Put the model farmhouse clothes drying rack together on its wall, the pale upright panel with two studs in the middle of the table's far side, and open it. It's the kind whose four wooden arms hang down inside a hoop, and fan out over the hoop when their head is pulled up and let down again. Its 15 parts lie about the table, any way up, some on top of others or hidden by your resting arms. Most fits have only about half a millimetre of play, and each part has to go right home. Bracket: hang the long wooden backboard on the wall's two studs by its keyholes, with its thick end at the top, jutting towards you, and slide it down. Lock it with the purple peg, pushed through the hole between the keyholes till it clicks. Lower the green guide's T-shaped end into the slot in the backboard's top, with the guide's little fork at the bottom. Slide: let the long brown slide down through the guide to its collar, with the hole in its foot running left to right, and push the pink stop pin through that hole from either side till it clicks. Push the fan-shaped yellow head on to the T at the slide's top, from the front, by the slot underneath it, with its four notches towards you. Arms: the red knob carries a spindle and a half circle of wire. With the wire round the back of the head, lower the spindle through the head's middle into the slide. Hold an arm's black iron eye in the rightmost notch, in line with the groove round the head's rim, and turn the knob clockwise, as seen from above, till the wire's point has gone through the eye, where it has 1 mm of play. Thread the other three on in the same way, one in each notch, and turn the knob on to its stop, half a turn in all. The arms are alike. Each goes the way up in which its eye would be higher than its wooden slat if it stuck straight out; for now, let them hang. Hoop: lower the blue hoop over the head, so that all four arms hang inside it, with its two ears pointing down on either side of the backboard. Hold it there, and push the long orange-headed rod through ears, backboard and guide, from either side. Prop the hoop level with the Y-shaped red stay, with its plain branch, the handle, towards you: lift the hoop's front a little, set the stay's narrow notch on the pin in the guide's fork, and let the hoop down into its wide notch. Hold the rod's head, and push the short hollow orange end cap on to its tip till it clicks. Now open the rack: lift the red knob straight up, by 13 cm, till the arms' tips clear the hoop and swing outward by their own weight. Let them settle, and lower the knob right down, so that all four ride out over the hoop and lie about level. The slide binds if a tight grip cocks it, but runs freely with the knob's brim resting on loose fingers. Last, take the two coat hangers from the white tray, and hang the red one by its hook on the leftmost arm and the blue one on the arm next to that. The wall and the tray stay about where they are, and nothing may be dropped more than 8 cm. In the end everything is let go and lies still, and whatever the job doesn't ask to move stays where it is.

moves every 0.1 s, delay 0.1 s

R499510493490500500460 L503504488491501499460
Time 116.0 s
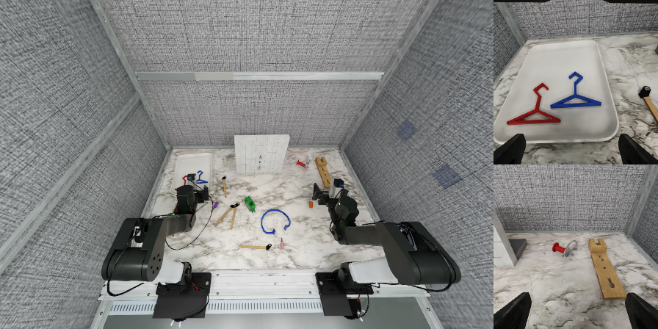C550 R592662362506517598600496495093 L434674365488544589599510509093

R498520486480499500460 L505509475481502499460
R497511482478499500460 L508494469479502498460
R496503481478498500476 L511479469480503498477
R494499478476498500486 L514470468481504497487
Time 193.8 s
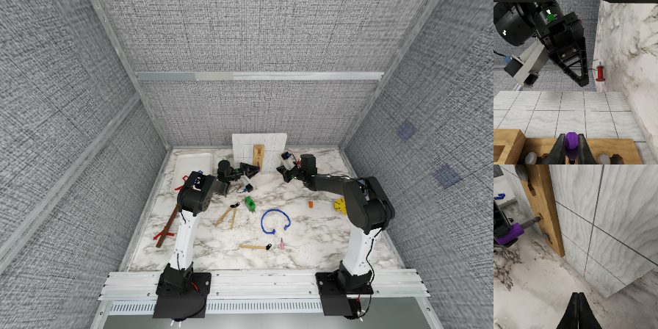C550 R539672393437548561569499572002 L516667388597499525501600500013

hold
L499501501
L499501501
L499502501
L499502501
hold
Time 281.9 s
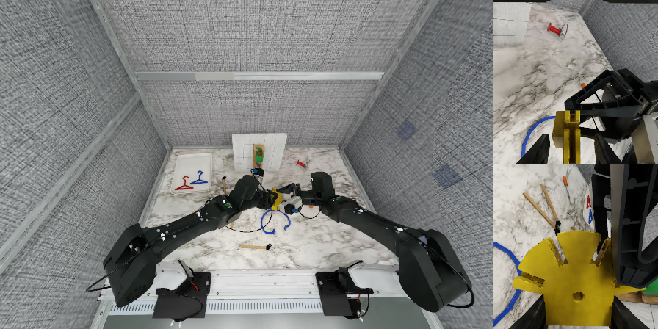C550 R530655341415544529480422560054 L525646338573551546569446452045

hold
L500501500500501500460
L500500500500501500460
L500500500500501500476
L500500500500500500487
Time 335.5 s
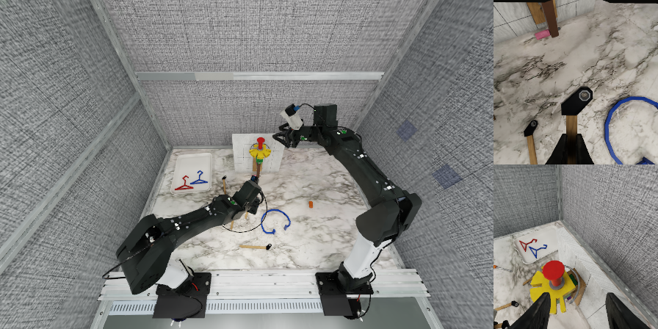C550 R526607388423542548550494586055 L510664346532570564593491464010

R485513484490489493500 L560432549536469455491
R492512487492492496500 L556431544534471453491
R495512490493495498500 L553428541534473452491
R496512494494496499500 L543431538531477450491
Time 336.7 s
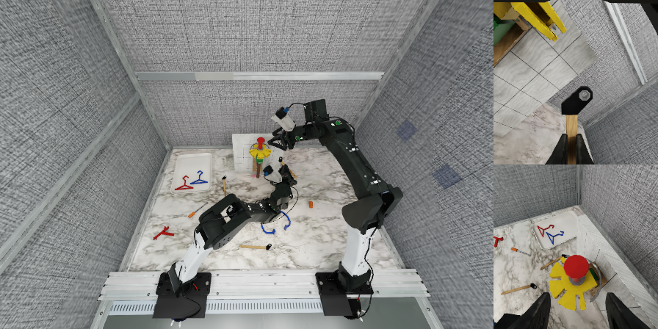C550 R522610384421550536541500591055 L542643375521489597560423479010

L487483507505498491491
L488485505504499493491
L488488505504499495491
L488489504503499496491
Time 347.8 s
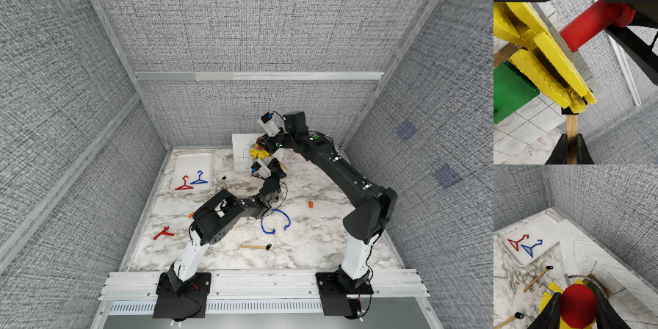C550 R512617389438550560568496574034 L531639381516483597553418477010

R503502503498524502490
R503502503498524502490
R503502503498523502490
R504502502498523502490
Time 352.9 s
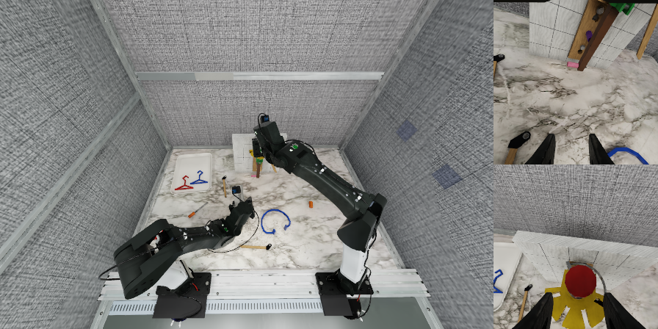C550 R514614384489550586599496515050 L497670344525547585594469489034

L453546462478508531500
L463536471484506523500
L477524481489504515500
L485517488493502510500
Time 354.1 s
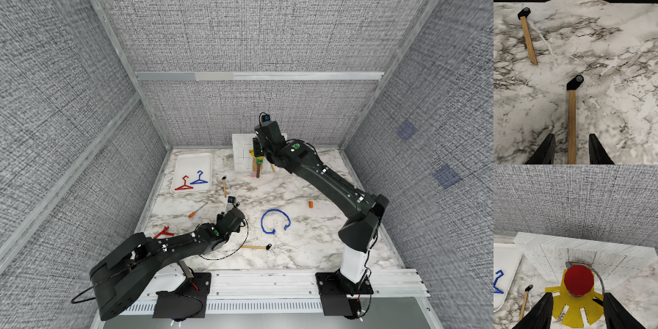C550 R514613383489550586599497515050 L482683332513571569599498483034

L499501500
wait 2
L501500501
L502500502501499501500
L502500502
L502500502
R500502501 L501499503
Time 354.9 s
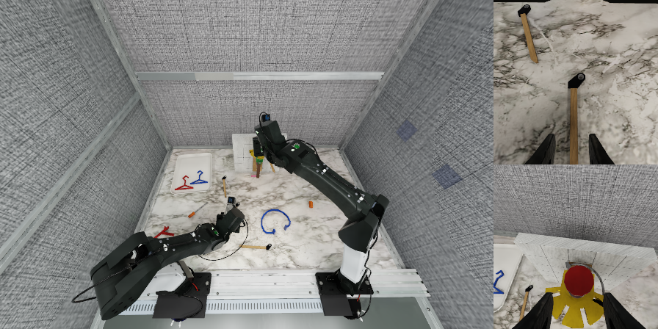C550 R514613383489550586599497515050 L482684332512571569599499483034

R500502501 L501498503
R500502501 L501497503
R500502501 L502497503
R500502501 L503496502
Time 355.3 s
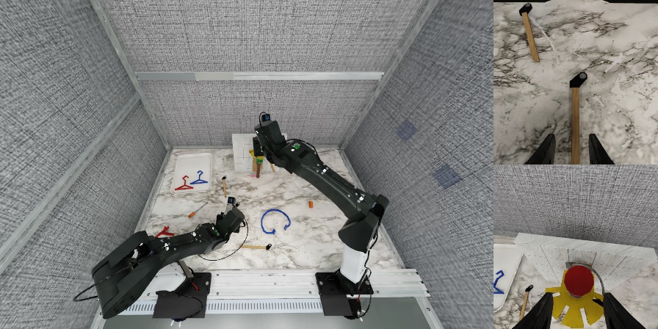C550 R514613383489550586599497515050 L481684332511572569599501484034

R500502501 L503496502
R499502501 L504496502
L503497502
L503497501
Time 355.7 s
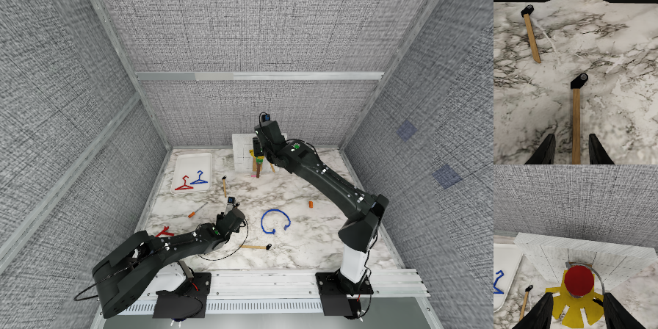C550 R514613383489550586599497515050 L482684333510571570599501484034

L502499501
hold
hold
hold
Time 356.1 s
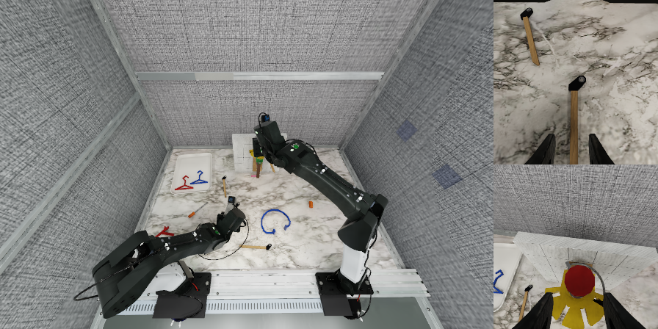C550 R514614383489550586599497515050 L482684333511570570599500484034

hold
L504504508501501499500
L508507517503501498500
L507514520502501499500
L504516520501501500500
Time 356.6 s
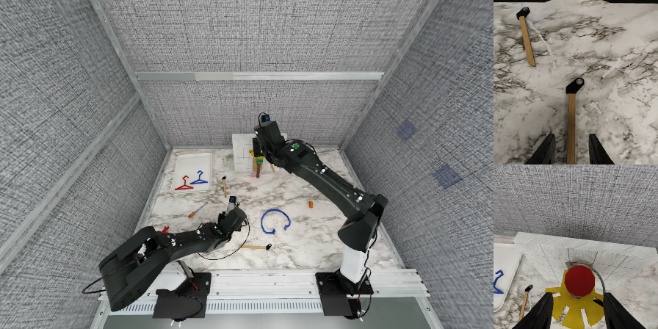C550 R514614384489550586599497515050 L483686335511570570599500484034

L503512516
L503507512
L504503509
L503502507
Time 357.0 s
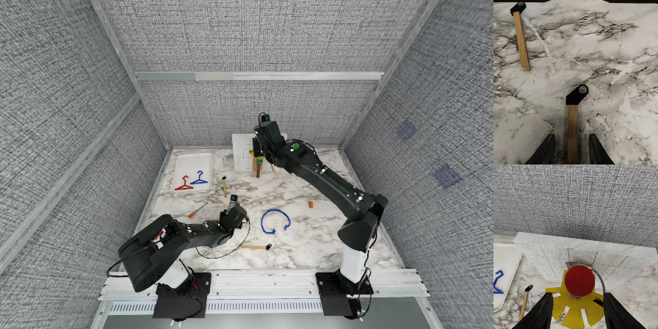C550 R514614384489550586599497515050 L483691339510570571599501485034

L502504506499501499500
L501505505
L500505504
L499505502
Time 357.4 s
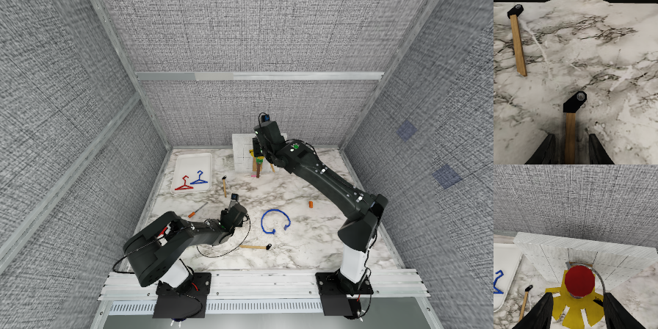C550 R514614384489550586599497515050 L484691341510570571599501485034

L499504501
L499503500
L499503500
L499503499
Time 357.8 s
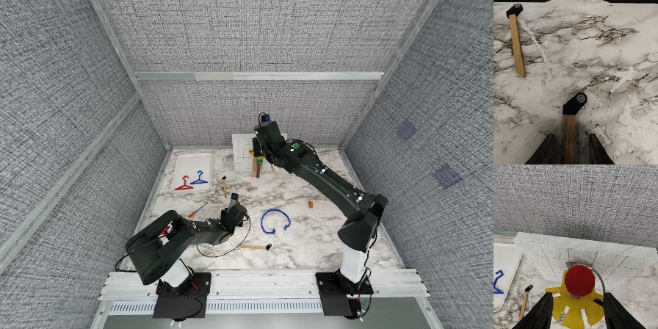C550 R514614384489550586599497515050 L484692341510569571599500486034

L498503499
L498503499
L499503499
L499502498
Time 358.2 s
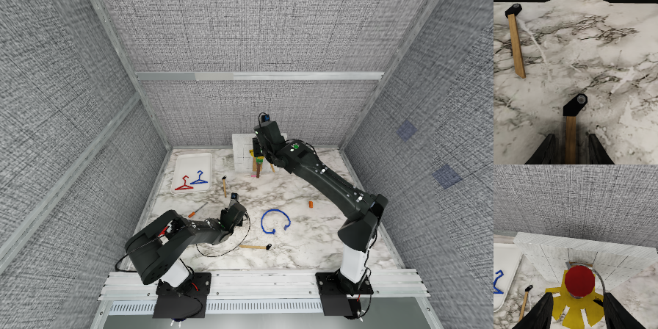C550 R514614384489550586599497515050 L484692342511570571599500485034

L499502498
L499502498
L498501499
L498501499
L498501499
L498501498500500501465
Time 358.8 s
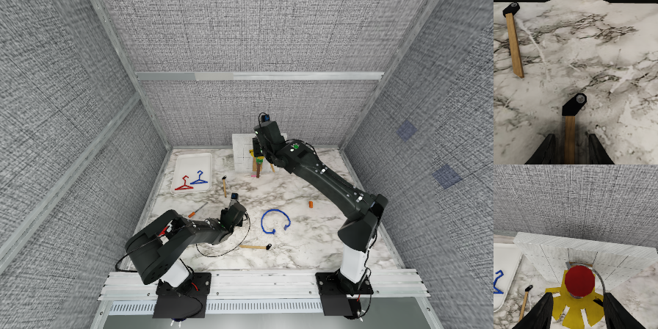C550 R514614384489550586599497515050 L484692342511570570599500484034

L498501499500500501465
L499501499500500501487
L499501499500500501492
L499501499500500501492
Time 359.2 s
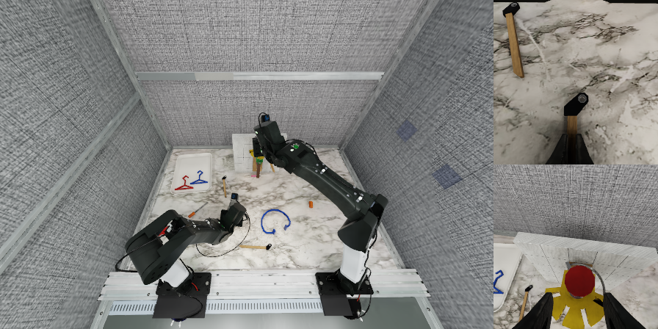C550 R514613384489550586599497515050 L484692342511570571599500484009

L499501499500500501492
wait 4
L498501499
L498501499
hold
hold
hold
R496499492496482499505 L500489500499498498492
R492497484493464497505 L501477500500496496492
R497491478493453497500 L514454506506492483492
R505484475495449498500 L529432516513489469492
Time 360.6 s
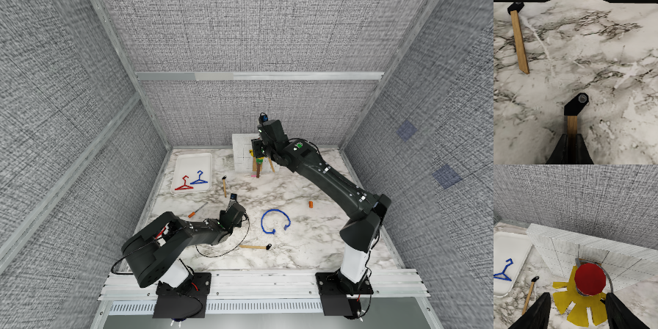C550 R513613383470554578593498537055 L483690340510571570599499487009

R505488475498446499500 L544421521519486457492
R500497477499444500500 L550418521521485450492
R499507488500448501500 L552420520521485445492
R499511498501452503500 L552417520520486442492
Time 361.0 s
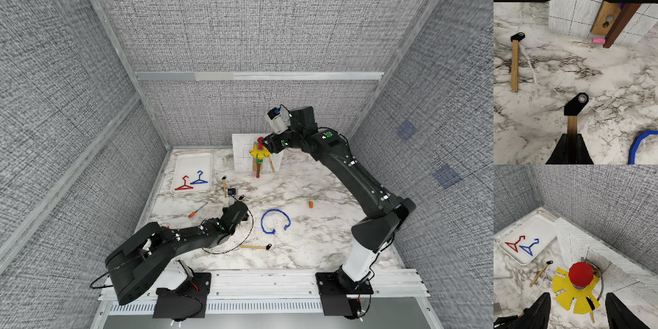C550 R518607381442554562572498569055 L492675343522556580595470495009

R498517505500464503500 L552416522519487440492
R499522506498474502500 L551418523516490440492
R497518497497483501500 L547424523514492441492
R495509491497488501500 L543427523512494443492
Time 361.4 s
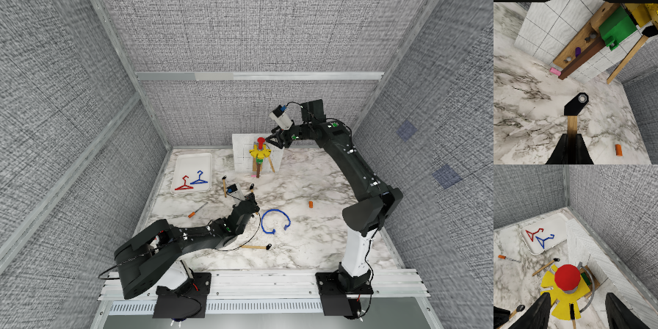C550 R521610388425550544549497587055 L506659348532531590571429499009

R495504488497492501500 L540430522511496445492
R496504491497494501500 L538432520511497448492
R497509493496496500500 L534440516510499454492
R498510494496497500500 L532447514509500459492
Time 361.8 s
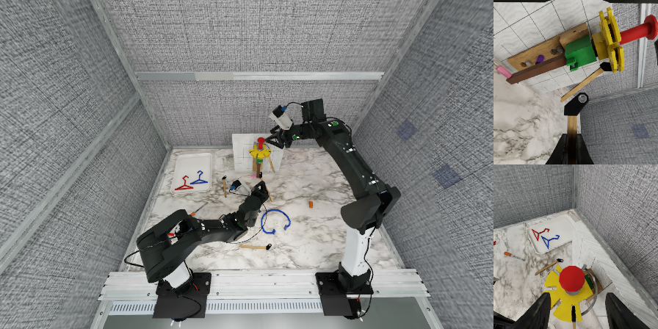C550 R520609386422548540543496590055 L517646355534509594534406496009

R499509495496498500500 L524457511507501469492
R500509497496498500500 L518465510506502477492
R500509498497499499500 L510471508505502484492
R500508499 L506475509505503488492
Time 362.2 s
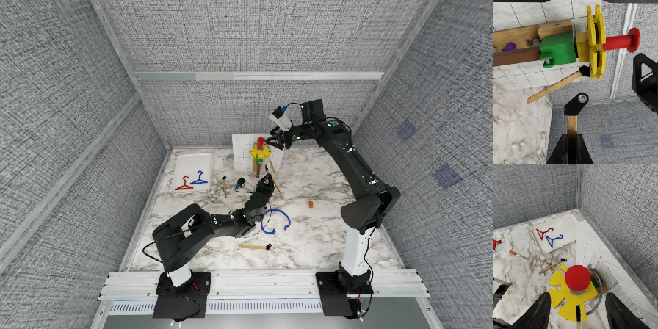C550 R519610385421549536541498591055 L523640359533497594510401493009

R500506500 L504478509505503490492
R500504501 L502479510504502492492
L503480509504502492492
L505480508504503493492
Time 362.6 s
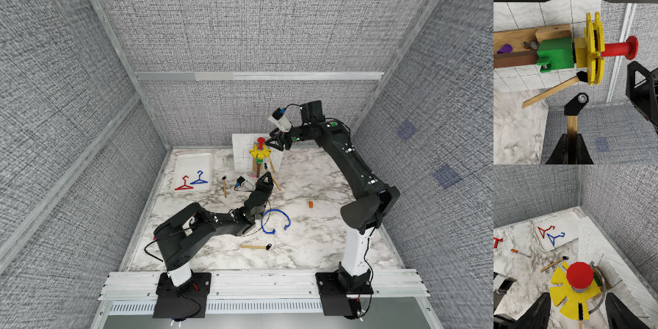C550 R519611385421550535540499591055 L522639361532496595508401493009

L507481505504504493492
L508482504504504494492
L508482503504504494492
L508482503504504494492
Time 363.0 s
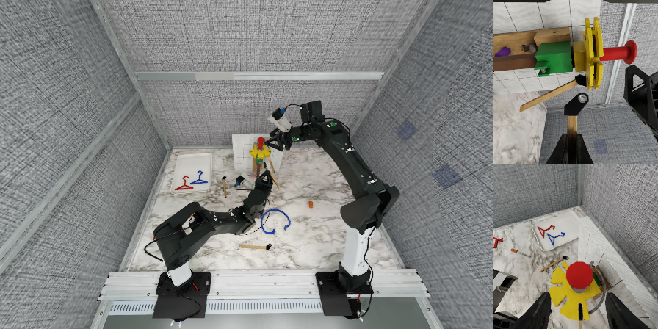C550 R519611385421550535540500591055 L521639362531496595507400493009

L508482503504504494492
L507484502504503495492
L504489501503502496492
L502495500
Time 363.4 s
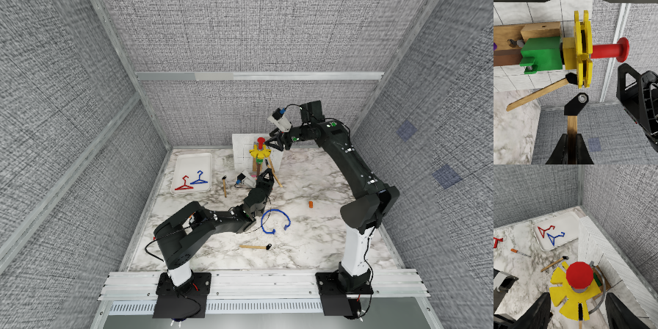C550 R519612385421550535541500591055 L523635363534491594502401490009

hold
hold
hold
hold
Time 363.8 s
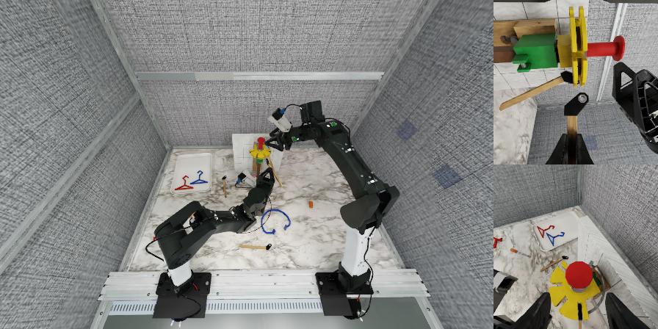C550 R519612385421550536541499591055 L524634363534490593501401489009

hold
L499501503
L498501505499499502492
L498501506
L498501505
L500503503
L501504502499501503492
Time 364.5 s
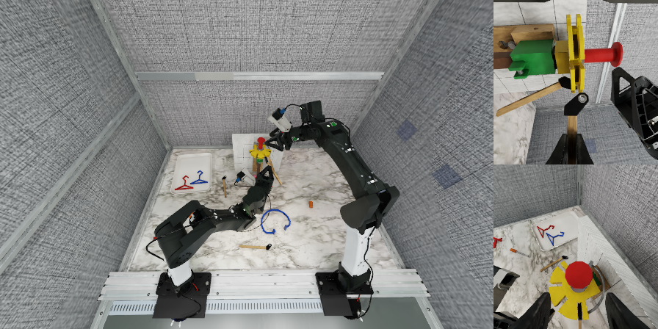C550 R519612385421550536541499591055 L523633364533490594501401489009

L501504501499501503492
L501504500
L501505500
L502505500
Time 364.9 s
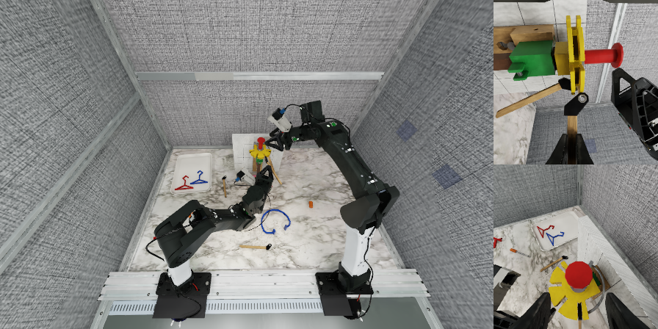C550 R519612385421550536541499591055 L523633365534490594501401489009

L501504500
L501503500
L501502500
hold
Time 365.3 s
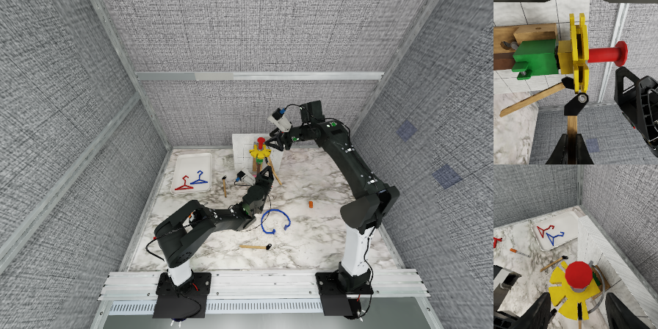C550 R519612385421550536541499591055 L523634365534491594503401490009

hold
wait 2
L499499502
L498499504500499500492
L497500506
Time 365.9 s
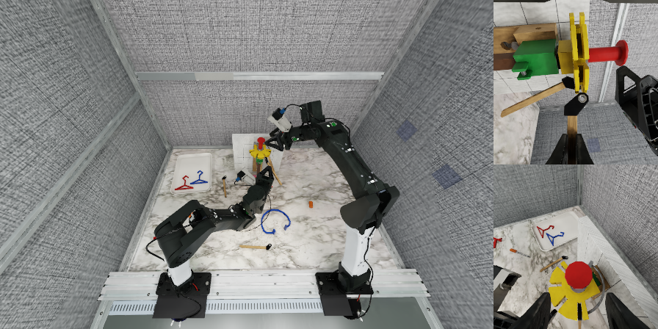C550 R519612385421550536541499591055 L523634365534491594504401490009

L496500508
L496501508
L496501508
L498501505
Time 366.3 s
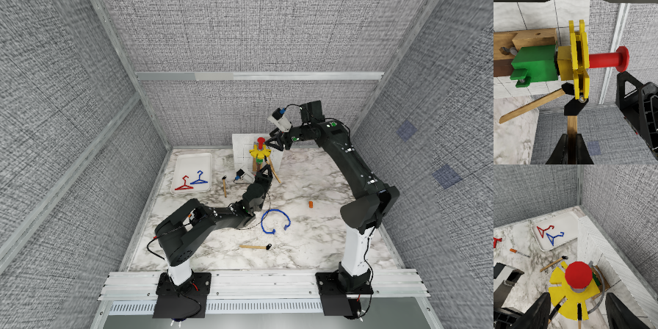C550 R519612385421550536541499591055 L522634367533491594504401490009

L499501503
hold
hold
hold
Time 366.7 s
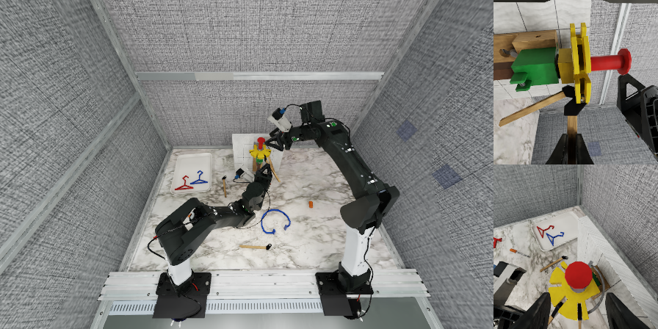C550 R519612385421550536541499591055 L522634368533492594504401490009

hold
R493503505
R486507510501501501500
R481512512
R479516509499500500500
R483514506
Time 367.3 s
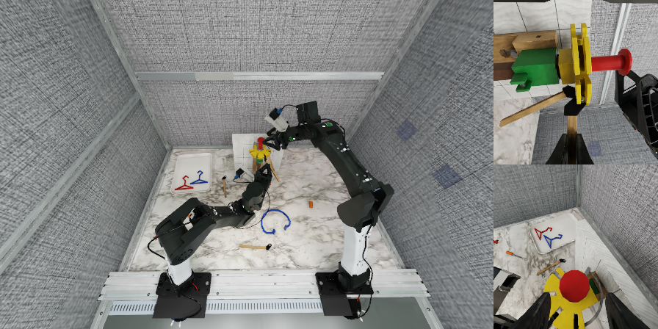C550 R516613388421549536541498591055 L522634368533492594504401490009

R489510504
R495502502
R498497500
R498497500
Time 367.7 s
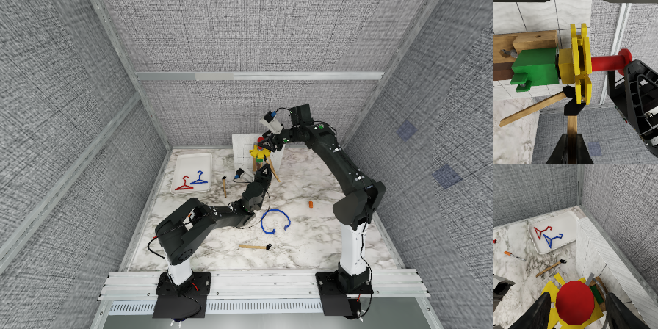C550 R513617389421550536540499591055 L522634368533492594504401490009

R498498499
R498498499
hold
hold
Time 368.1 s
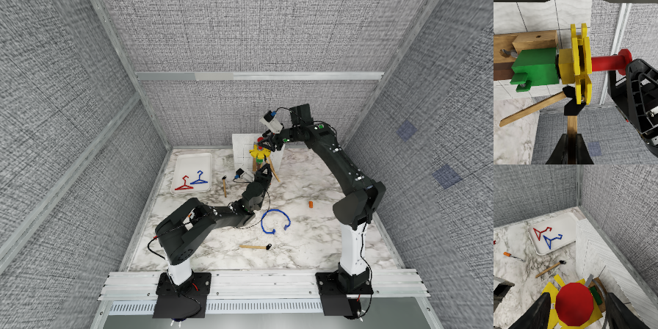C550 R512617389421550536541499591055 L522634368533492594504401490009

hold
hold
hold
R501499500500500500460
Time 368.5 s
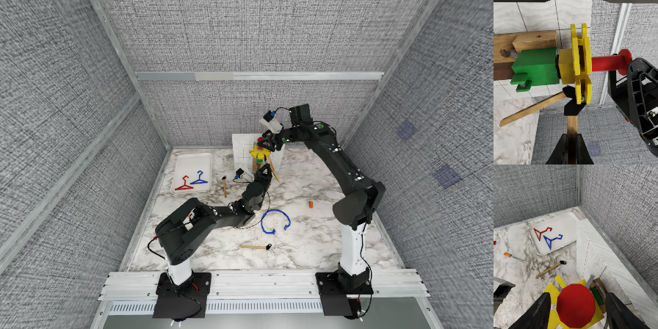C550 R512617389421550536541499591055 L522634368533492594504401490009

R500500500500500500460
R500499499500500500464
R500500500500500500468
R501500500500500500468
